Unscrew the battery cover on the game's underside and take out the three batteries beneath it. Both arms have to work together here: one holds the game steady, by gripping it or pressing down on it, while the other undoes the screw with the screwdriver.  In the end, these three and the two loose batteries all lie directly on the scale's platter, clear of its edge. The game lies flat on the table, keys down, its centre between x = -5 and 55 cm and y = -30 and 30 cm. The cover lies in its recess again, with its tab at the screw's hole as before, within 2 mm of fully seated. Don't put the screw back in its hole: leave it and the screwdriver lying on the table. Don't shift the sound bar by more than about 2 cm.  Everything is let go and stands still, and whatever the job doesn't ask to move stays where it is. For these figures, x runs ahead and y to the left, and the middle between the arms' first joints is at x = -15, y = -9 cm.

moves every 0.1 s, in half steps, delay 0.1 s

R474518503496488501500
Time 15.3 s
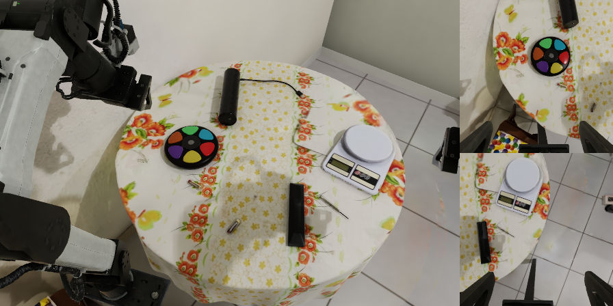C552 R597600331511588546597501475094 L447601370512589543597499474094

R447534503490478502500
R421550508486466501494
R413550506487462499494
R404554506489458497492
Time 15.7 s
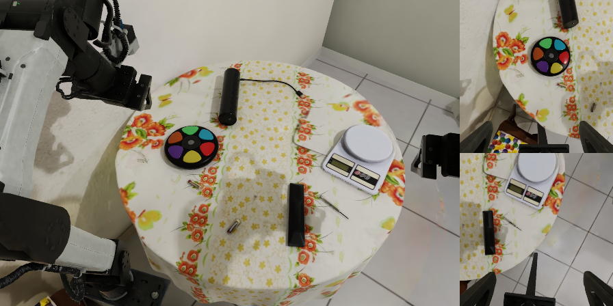C552 R588607332502592540599503487090 L447601370512589543597499474094

R397558508491454496495
R387564508488450495493
R381568512486446493495
R379572510485446491493
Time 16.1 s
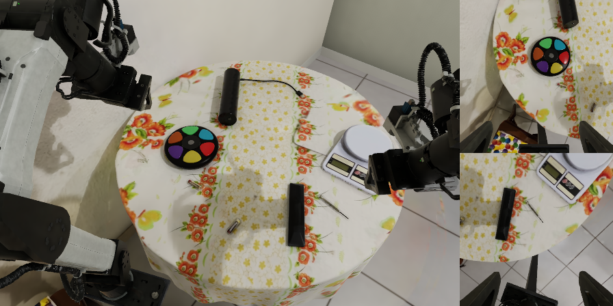C552 R569618333492595530599503515081 L447601370512589543597499474094

R379582510481446490495
R380590508478448487493
R382590507478448487495
R385588509482446484494
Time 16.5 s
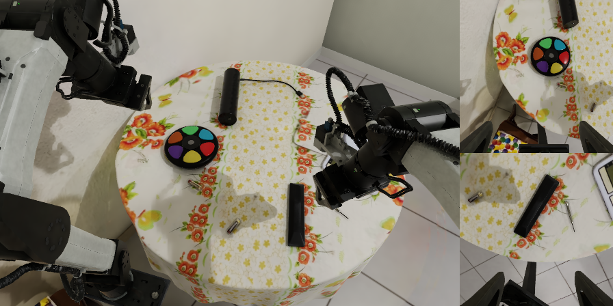C552 R548630333489598516589503545073 L447601370512589543597499474094

R385588509483446482500
R387584508487446481500
R387574512489448482500
R394558521497462488500
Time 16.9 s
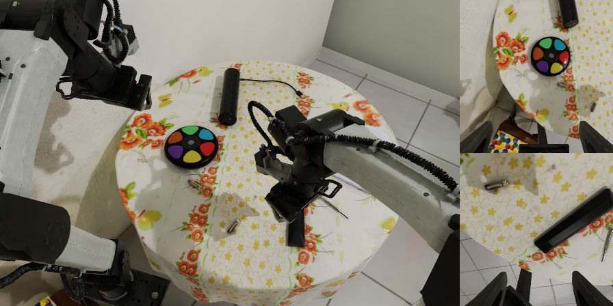C552 R528646333495600501572503569068 L447601370512589543597499474094

R398552522500474494500
R411548516503488495500
R417546513503496497500
R423544513
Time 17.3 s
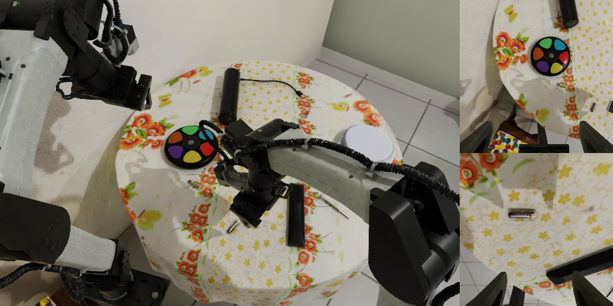C552 R512656335498600499560502580068 L447601370512589543597499474094

R425542513
R449526511502506500500
R473512507502506500500
R493500504501506498500
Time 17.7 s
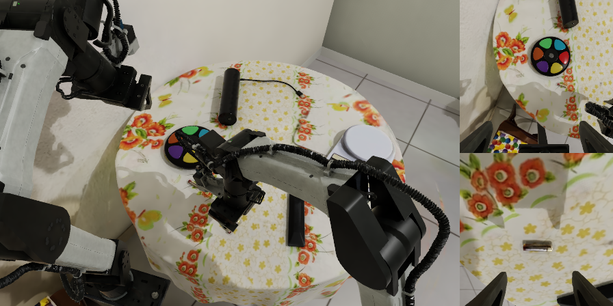C552 R501663336498600500559501581068 L447601370512589543597499474094

R497498505
R499498502
hold
hold
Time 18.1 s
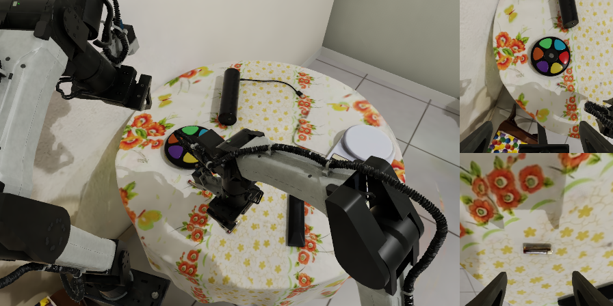C552 R500662337497600502560500580068 L447601370512589543597499474094

R503502497
R505504495
R504502493
R504500493
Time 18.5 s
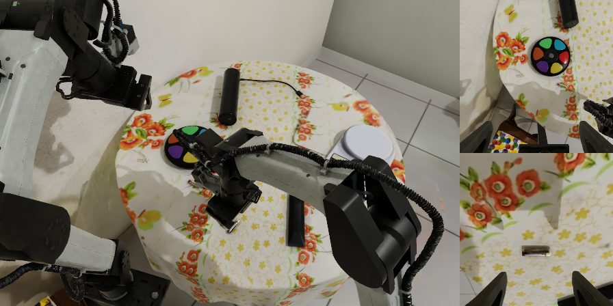C552 R500663338498600502561500579068 L447601370512589543597499474094

R504500493
R503500497
hold
hold
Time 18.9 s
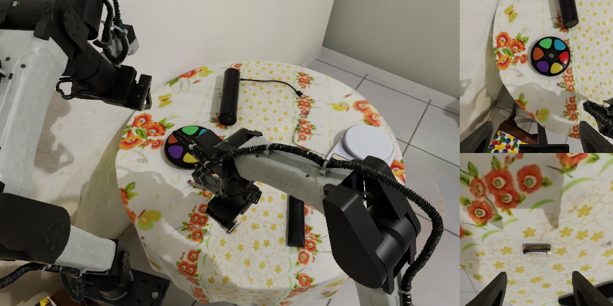C552 R501663337499600501561500579068 L447601370512589543597499474094

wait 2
R495518505501502504500
R490534509503506505500
R490536509503506505500
R493544506503506503500
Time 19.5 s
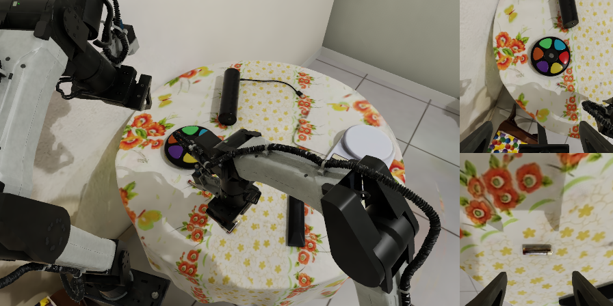C552 R500664337499600501561500579068 L447601370512589543597499474094

R497546503
R498544500
R498542500
R496536501
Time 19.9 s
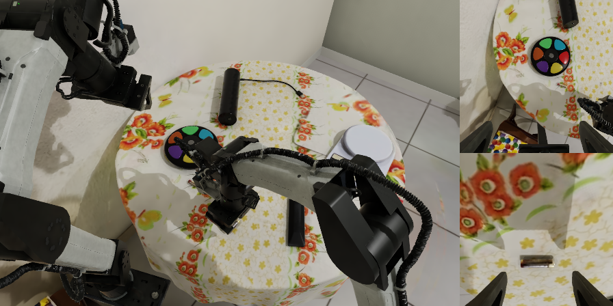C552 R500669337499600501563500578068 L447601370512589543597499474094

R496530501
R500530498500502502500
R503530495500500500500
R506530492498500499500
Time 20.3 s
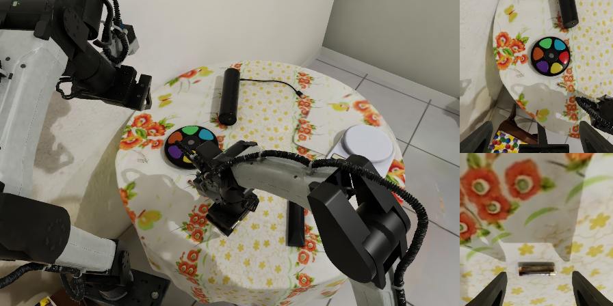C552 R500672337499600501563500578068 L447601370512589543597499474094

R506528492
R502522493
R503518495
R501516496
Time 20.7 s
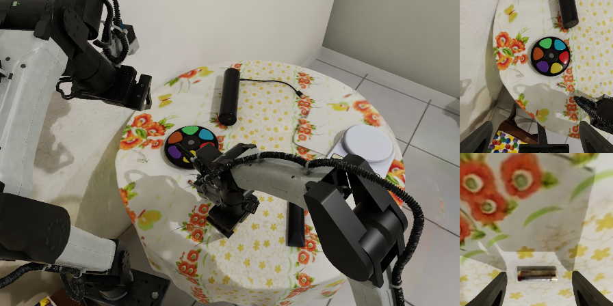C552 R501673337500600500563500578068 L447601370512589543597499474094

R501516496
R501516496
R501512496
R498506499
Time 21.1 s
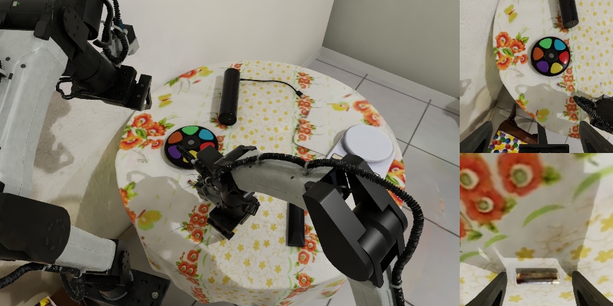C552 R501675336500600500563500578068 L447601370512589543597499474094

R498504499
R500504498
R500500498
R500496498
R500496498
R500496498
R498496499500500500463
R498496499500500500463
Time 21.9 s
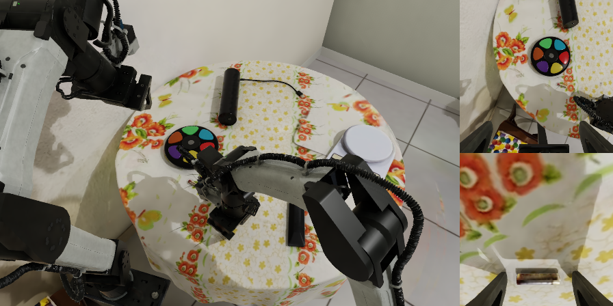C552 R501675336500600500563500578060 L447601370512589543597499474094

R498496500500500502481
R498496500500502500491
R498496500500502500491
R500496502500502500491
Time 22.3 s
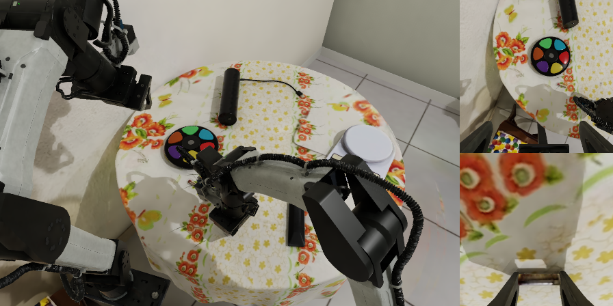C552 R501675336500600500563500578042 L447601370512589543597499474094

R499496502
R499496502
R498496500
hold
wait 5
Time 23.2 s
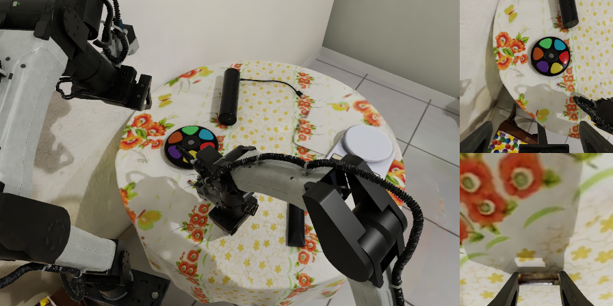C552 R500674337499600501564500577042 L447601370512589543597499474094

hold
hold
hold
R502484500
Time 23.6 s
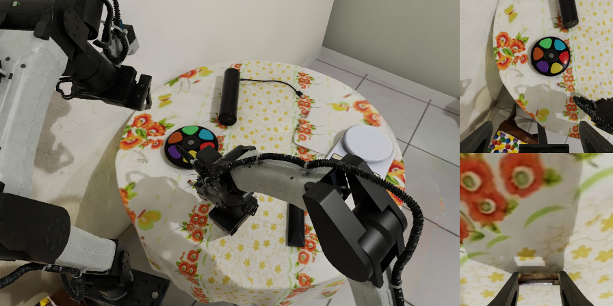C552 R501674336500600500564500577042 L447601370512589543597499474094

R500466500
R500442500
R502426500
R521426509503506503490
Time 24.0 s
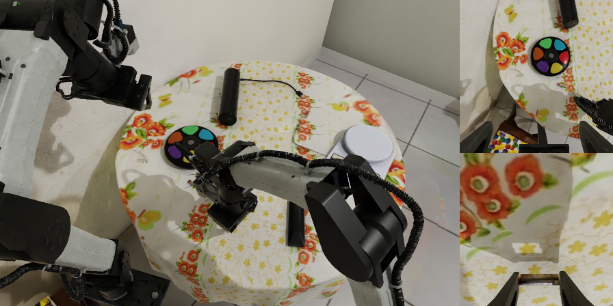C552 R500671337500600500564500577042 L447601370512589543597499474094

R538430519506512507490
R563438536511522510490
R578444555514528513490
R595456567518536514490
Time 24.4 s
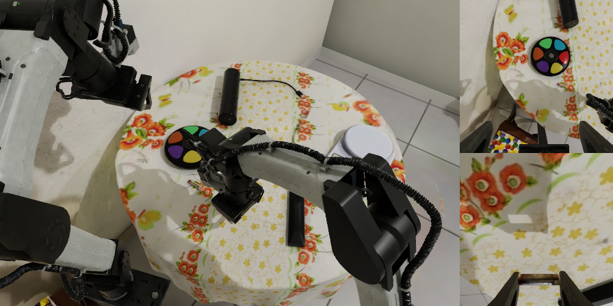C552 R504663340499600502568500574042 L447601370512589543597499474094

R599466574520538515490
R602468586525544516490
R604464600532546519490
R610462610536550520490
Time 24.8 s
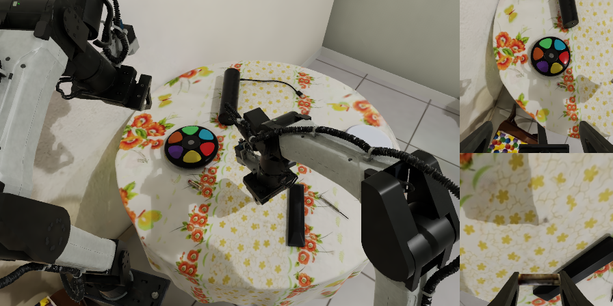C552 R523659352495600509584499554042 L447601370512589543597499474094

R617460613540550519490
R620460616541552516490
R620460616543554514490
R622458616544554512490
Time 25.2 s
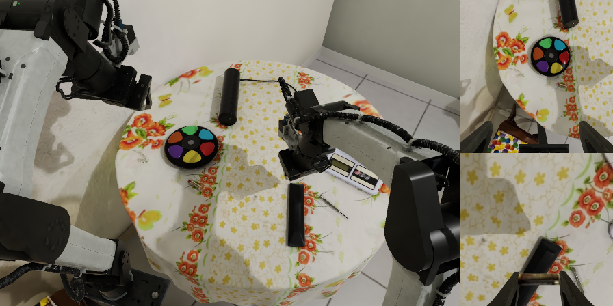C552 R544656368494597523596499528042 L447601370512589543597499474094

R626456621546556509490
R629458620545554505490
R632464621542552502490
R627480612535546499490
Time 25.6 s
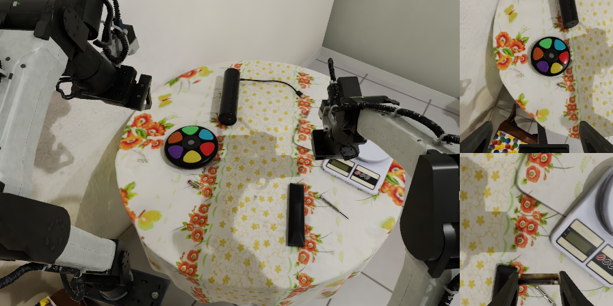C552 R561652380499593536600500503042 L447601370512589543597499474094

R620492600528540497490
R613492595524530498490
R609486596524522496490
R602482592522514497490
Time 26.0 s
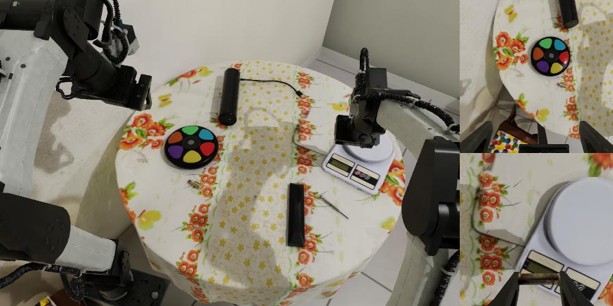C552 R580653394507590543598500483042 L447601370512589543597499474094

R592484580517508496490
R579488567512502497490
R565496554507496496490
R556504543505494497490
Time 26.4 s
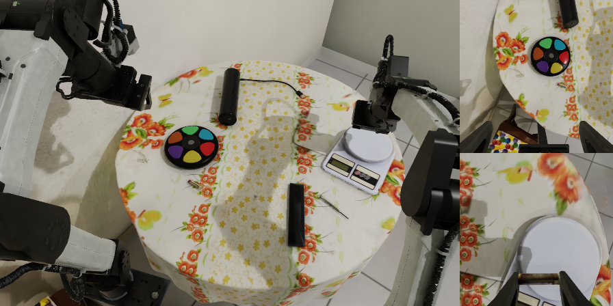C552 R592651404512587548597500476042 L447601370512589543597499474094

R551510539504492499490
R544512544512492497490
R540510554517494496490
R527532532512494497490
